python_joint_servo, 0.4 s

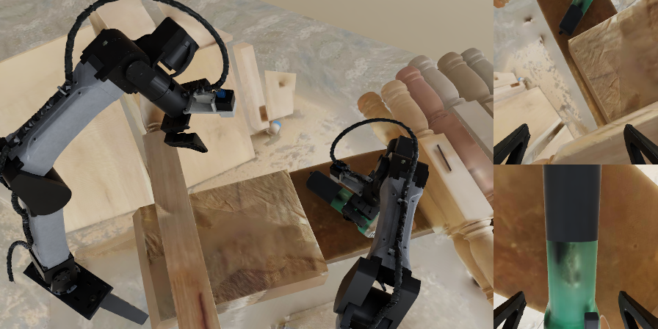R joints 7 144 137 -76 -10 -72, 508 -217 73, 10 19 -98, 98 -19 6, 93. L joints -17 112 132 -87 20 50, 386 129 302, 25 -44 -86, -93 -34 -10, 93. Camera 55 -158 912, 42 25 -87, 50 -86 0
right.servo_j([0.123, 2.520, 2.394, -1.319, -0.174, -1.254])
right.gripper.move(0.093)
left.servo_j([-0.299, 1.956, 2.309, -1.512, 0.356, 0.871])
left.gripper.move(0.093)

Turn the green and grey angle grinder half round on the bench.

right.servo_j([0.128, 2.555, 2.366, -1.260, -0.168, -1.239])
